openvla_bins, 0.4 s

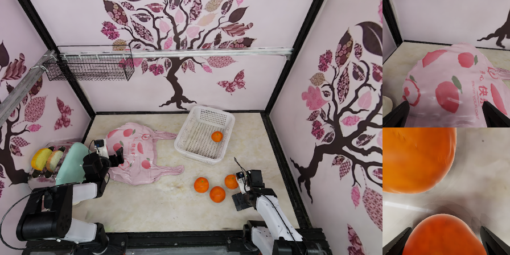R 252 336 875, 3 40 92, 96 -28 9, 87. L -393 112 925, -2 -53 85, 100 -8 -3, 94. Camera 913, -1 -63 -77

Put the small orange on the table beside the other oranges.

128 120 115 127 128 127 239 128 128 128 128 128 128 255
